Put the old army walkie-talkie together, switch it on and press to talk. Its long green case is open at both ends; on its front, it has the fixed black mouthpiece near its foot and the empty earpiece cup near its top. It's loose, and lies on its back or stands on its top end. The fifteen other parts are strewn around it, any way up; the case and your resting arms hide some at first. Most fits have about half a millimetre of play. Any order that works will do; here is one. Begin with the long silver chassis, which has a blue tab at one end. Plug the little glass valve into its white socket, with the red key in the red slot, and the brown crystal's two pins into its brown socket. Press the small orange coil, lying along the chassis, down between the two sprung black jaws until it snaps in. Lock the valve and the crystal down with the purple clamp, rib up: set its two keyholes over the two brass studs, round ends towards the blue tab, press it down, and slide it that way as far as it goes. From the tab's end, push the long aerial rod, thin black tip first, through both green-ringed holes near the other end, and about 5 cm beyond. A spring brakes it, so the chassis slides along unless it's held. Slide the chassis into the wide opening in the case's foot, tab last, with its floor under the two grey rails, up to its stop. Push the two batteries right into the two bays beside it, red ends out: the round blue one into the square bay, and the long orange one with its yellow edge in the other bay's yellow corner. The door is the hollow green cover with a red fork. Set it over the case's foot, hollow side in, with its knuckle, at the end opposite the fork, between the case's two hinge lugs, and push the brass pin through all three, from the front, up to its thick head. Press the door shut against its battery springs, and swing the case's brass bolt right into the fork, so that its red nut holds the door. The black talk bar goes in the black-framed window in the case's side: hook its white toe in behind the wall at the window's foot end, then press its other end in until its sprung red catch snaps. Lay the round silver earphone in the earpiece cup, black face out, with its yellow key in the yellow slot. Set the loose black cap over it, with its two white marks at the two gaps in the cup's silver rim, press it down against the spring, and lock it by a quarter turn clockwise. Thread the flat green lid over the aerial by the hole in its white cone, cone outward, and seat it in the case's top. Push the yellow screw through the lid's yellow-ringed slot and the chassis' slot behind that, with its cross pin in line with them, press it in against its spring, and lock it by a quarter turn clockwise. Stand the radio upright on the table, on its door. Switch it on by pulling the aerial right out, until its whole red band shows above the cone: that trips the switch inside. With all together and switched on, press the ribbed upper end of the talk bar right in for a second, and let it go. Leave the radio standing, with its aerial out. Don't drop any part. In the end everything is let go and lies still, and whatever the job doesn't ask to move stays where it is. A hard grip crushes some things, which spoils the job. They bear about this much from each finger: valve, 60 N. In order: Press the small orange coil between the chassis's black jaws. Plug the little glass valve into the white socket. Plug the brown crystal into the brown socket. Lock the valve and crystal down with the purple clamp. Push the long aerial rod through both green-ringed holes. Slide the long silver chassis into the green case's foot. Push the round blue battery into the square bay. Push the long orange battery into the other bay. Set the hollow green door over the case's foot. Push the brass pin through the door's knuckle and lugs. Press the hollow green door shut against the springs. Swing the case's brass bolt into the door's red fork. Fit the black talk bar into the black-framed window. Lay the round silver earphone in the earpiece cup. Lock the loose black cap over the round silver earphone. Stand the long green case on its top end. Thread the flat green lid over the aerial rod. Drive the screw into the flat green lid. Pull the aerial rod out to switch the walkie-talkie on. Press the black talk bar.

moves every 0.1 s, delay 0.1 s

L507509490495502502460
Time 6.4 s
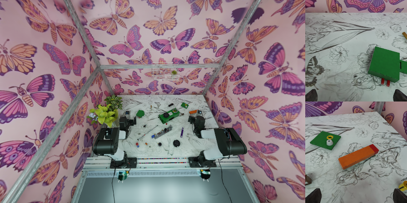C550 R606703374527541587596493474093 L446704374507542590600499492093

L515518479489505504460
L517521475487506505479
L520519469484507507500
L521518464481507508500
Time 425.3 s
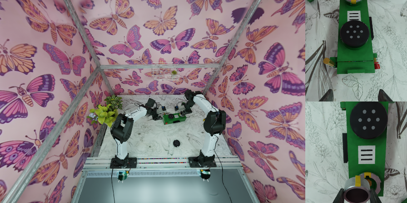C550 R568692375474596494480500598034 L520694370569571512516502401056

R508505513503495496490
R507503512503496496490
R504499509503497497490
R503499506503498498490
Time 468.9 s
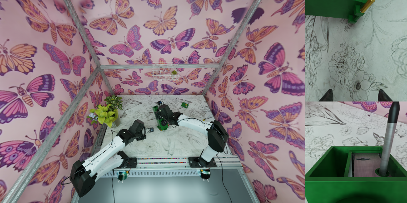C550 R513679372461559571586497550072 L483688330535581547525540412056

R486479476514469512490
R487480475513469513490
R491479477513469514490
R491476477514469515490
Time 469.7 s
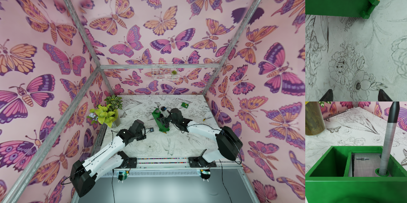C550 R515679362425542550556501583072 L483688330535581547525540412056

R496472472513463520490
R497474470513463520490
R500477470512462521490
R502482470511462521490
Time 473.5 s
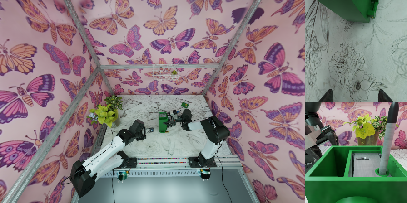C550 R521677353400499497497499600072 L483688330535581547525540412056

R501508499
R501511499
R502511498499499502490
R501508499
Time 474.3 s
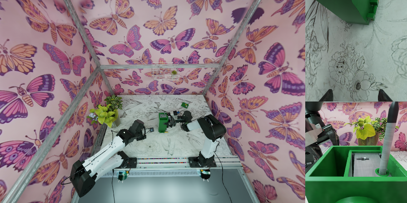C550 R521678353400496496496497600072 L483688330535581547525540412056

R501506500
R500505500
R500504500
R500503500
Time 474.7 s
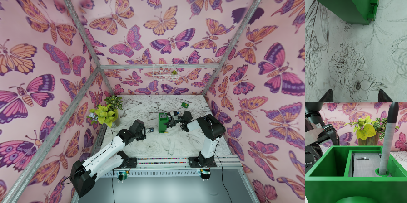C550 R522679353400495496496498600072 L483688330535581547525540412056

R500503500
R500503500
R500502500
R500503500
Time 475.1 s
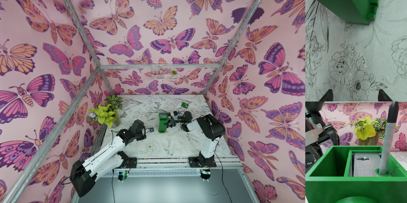C550 R522679353400495496496498600072 L483688330535581547525540412056

R500503500
R500502500
R500503500
R500502500
R500502500
R500501500500500500521
R501499500500500500521
R501499500500500500519
R501505500496500499500
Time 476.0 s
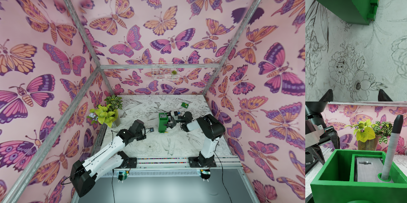C550 R522677352400493496496491600091 L483688330535581547525540412056

R500508501493500498500
R500510501492500497500
R512513502490500496500
R522514502490500496500
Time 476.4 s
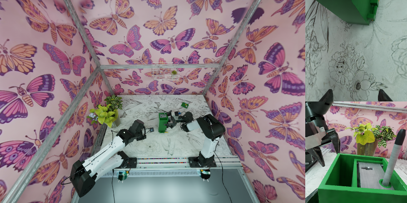C550 R522675353400491496497488599091 L483688330535581547525540412056

R527514501490499496500
R518512496491497497500
R513511493491496497500
R512512492491496497500
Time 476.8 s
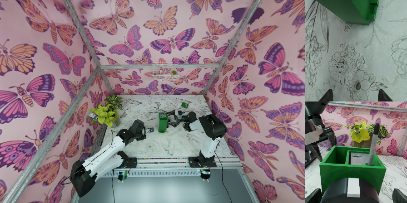C550 R530676355400492499500488599091 L483688330535581547525540412056

R514513494490497497500
R513512494491497497500
R510510494492496498500
R509510493494496498500
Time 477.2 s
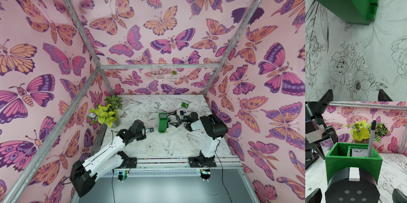C550 R534677355400493499499492600091 L483688330535581547524540412056

R509509493495497498500
R510508494496497499500
R507508494496497499500
R504506494496497499500
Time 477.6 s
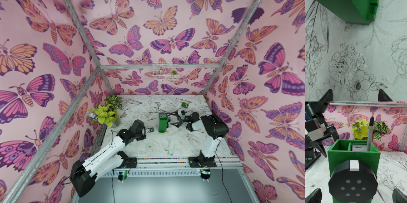C550 R537678355400494499499494600091 L483688330535581547524540412056

R502506493496497500500
R501506493496497500500
R501506494497498500500
R501505494497498500500
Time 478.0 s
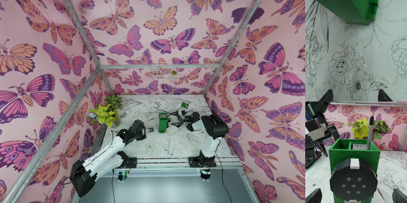C550 R537678354400494498498495600091 L483688330535581547524540412056

R501504495497498500500
R501503497
R501502499
hold
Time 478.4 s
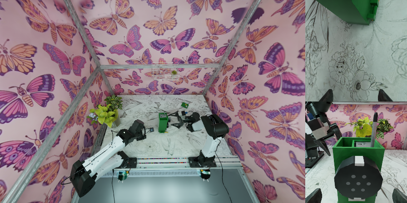C550 R537679353400495497497496600091 L483688330535581547524540412056

hold
hold
R507500501498505495500
R513500502497511489500
R518500503495516485500
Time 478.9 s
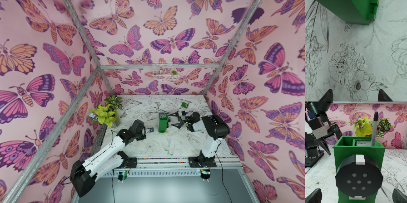C550 R539676353400497499499493600091 L483688330535581547524540412056

R519510506491519481500
R522522507485522478500
R525522507484523476500
R528517503486523475500
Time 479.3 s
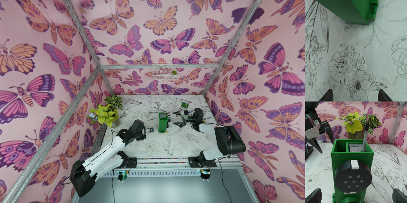C550 R544674355402508516515492598091 L483688330535581547524540412056

R530514498486522476500
R533515493485518479500
R535515491485515483500
R535514492485514487500
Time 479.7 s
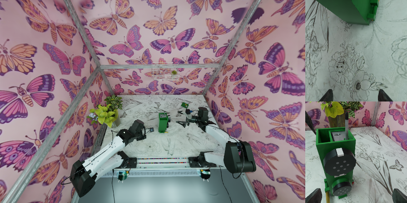C550 R554673356411527536535491593091 L483688330535581547524540412056

R532510492487513491500
R526510498488514494500
R522511505489515496500
R516515514489518498500
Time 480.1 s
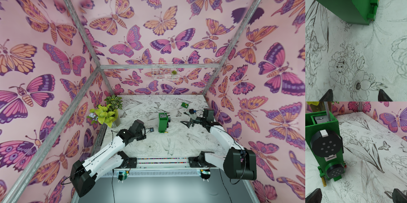C550 R564675357420537547548494587091 L483688330535581547524540412056

R513519520488521499500
R511521525488524500500
R511522529489525500500
R511522530489526500500
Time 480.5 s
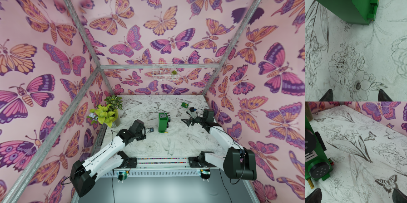C550 R568679364432542560566500575091 L483688330535581547524540412056

R512523531490527500500
R513522532490528499500
R514522532491528499500
R515522532491528499500
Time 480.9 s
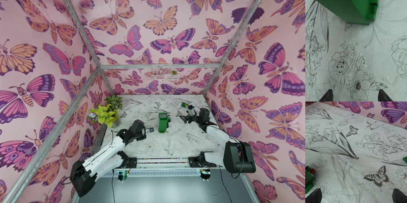C550 R571686373449548571583505556091 L483688330535581547524540412056

R516519533492529499500
R516516534493529499500
R515512536495529498500
R516510536495528498500
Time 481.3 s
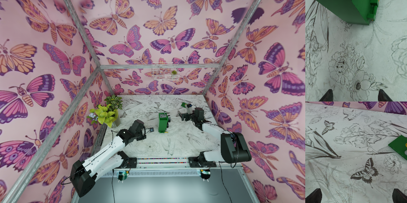C550 R575694381470555578595508532091 L483688330535581547524540412056

R516512535495528498500
R516513533494528498500
R515514531494528498500
R515516530493528498500
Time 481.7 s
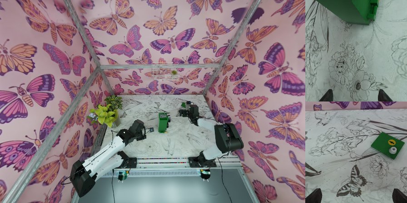C550 R578698392490559580600507506091 L483688330535581547524540412056

R515519527492528498500
R516522525490528497500
R516524522489528497500
R515524518489527497500
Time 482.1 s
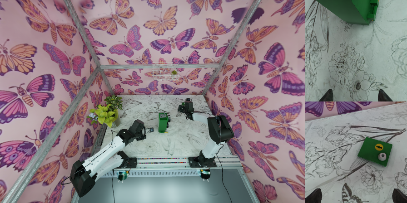C550 R582702403511562578598508480091 L483688330535581547524540412056

R514523513490524496500
R512522507490520496500
R509518500491514496500
R507516498491512496500
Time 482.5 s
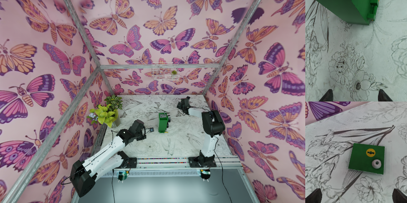C550 R585706409526565571592507461091 L483688330535581547524540412056

R506514498491510496500
R504514500492509496500
R504515499492509495500
R504516497491508495500
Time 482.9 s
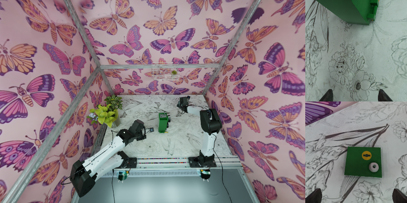C550 R586707412532567568588506453091 L483688330535581547524540412056

R503515498491508495500
R503514497492507496500
R502512495492505495500
R501511492493504495500
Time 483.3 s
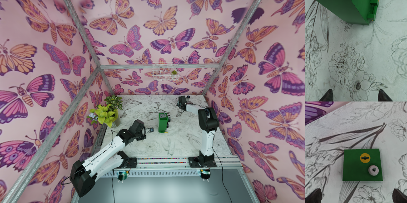C550 R587709414536568564585505447091 L483688330535581547524540412056

R500510492493502495500
R500509492493501495500
R499509493493501495500
R499508493494501495500
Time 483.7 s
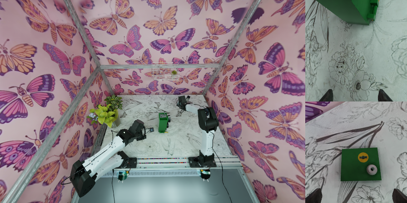C550 R587709413538568563584504446091 L483688330535581547524540412056

R499508493495501496500
R501507493495500497500
R502503496497500499500
R502501499
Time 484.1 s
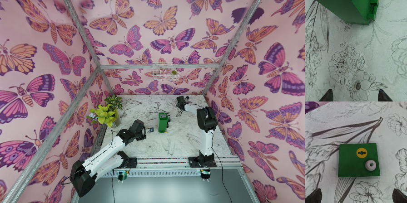C550 R587711411540570559584498445091 L483688330535581547524540412056

hold
R501499501
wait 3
R506505507501499500500
R510510512
R511512514502498500500
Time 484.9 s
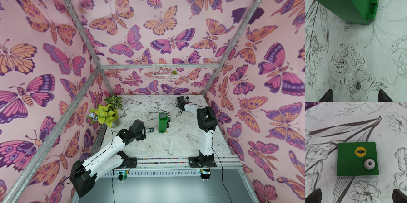C550 R588712412540570559584498446091 L483688330535581547524540412056

R511513514
R507510514502497501500
R504508514502496501500
R502506513502496501500
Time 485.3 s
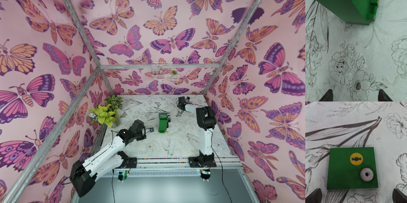C550 R591716414541570559584497445091 L483688330535581547524540412056

R502504512502497501500
R502504511502498502500
R502505511502498502500
R502506510502498502500
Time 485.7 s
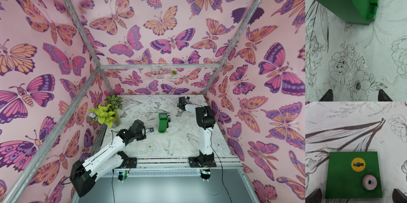C550 R592718417540569560584497446091 L483688330535581547524540412056

R502506509
R501504508
R500501507
R499499506
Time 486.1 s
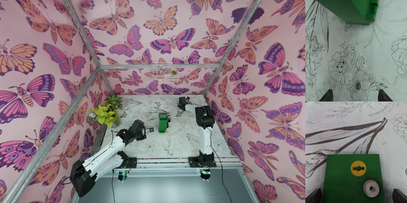C550 R593720418540569560585497447091 L483688330535581547524540412056

R499500505
R499500504
R500500504
R500501502
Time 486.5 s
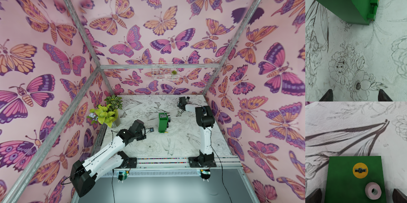C550 R593720419539569561585499447091 L483688330535581547524540412056

hold
hold
hold
hold
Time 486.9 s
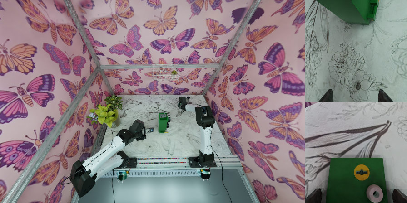C550 R593720420538569562585499448091 L483688330535581547524540412056

hold
R498501499499500500460
R497501499499500500460
R497501499499500500460
R498500499499500500460
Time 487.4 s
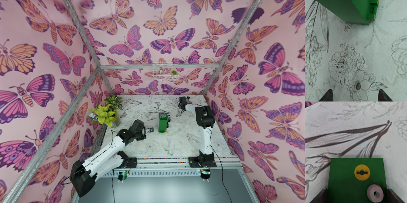C550 R593720420538569562585500448075 L483688330535581547524540412056

R498500499499500500460
R498501498
R498500498
R499501498
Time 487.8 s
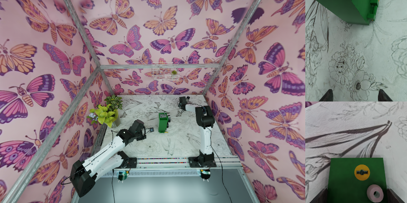C550 R593720420538569562585499448075 L483688330535581547524540412056

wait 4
R497487495500497500490 L493494502508499501500
R493474492500493500490 L486488504515498502500
R486464485500487500490 L480484506521497502500
R480453480500481500490 L477483509523496503500
R481456488503484500490 L482490509517497504500
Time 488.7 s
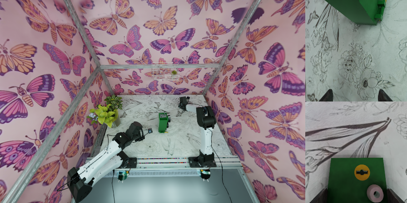C550 R592717415533572561589497455075 L479683330535572560526555420056

R476454490505482500490 L483490510517496504500
R473458486504479500490 L482488510518496504500
R477467485503481500490 L484490508516496504500
R475460485505479500490 L483487509517496503500
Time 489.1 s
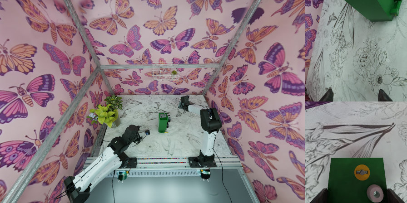C550 R587709411524572565594497467075 L475680331533563571525566430056

R473456484505477500490 L482483510520496503500
R476461486505480500490 L484489509516496503500
R473458485505478501490 L487486510517498503500
R471459482505477501490 L490484511517499502500
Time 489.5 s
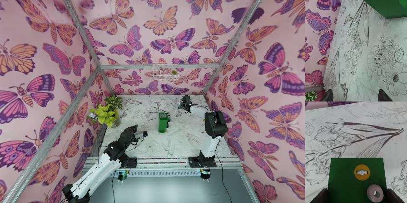C550 R581699407510571569599498487075 L471676332530549582525579444056

R475467482503480501490 L493486509515500501500
R473464480504478501490 L501484510514503501500
R472462478504476500490 L508482511513507501500
R476467480503479500490 L509485510511507500500
